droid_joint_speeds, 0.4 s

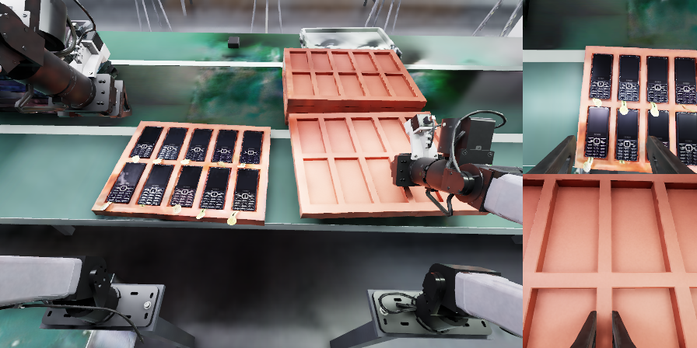R joints -4 59 25 -8 -4 -5, 299 -313 87, 73 3 -68, 4 -100 0, 15. L joints 2 71 72 -56 2 1, 318 322 223, 55 1 -83, 1 -100 0, 65. Camera -98 8 544, 62 1 -78, 2 -100 0

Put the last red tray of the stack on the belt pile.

[0.04, 0.07, 0.72, -0.56, 0.04, 0.04, 1.00, 0.00, 0.00, 0.00, 0.00, 0.00, 0.00, 0.29]
